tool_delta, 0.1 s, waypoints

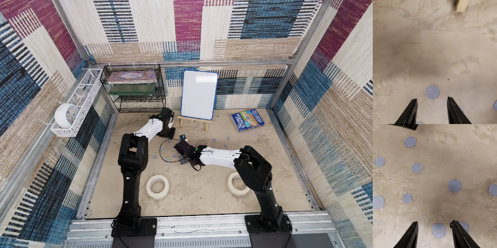R -26 858 467, -23 82 52, 94 4 35, 41. L -128 857 602, 8 95 30, 97 0 -24, 40. Camera 908, -1 78 63, 100 2 0

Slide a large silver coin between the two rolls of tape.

R499501503500501500499 L501500499500501500500
